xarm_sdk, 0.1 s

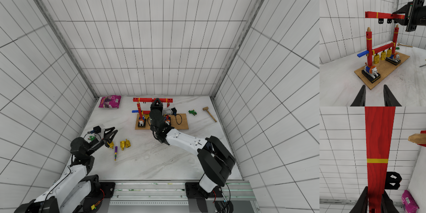R 421 -43 287, 100 -3 1, 1 2 -100, 18. L 277 212 187, 74 -67 -4, -67 -74 1, 29. Camera -47 -62 794, 64 1 -77, 0 -100 -1
right.set_servo_cartesian([421.2, -42.5, 287.4, -89.2, 1.1, -91.7])
right.set_gripper_position(166)
left.set_servo_cartesian([277.2, 212.1, 186.6, 167.8, -87.4, -29.6])
left.set_gripper_position(269)

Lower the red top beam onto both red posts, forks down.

right.set_servo_cartesian([435.0, -40.4, 275.4, -90.6, 0.0, -91.6])
right.set_gripper_position(34)
left.set_servo_cartesian([277.3, 212.1, 186.7, 167.0, -87.4, -28.9])
left.set_gripper_position(270)
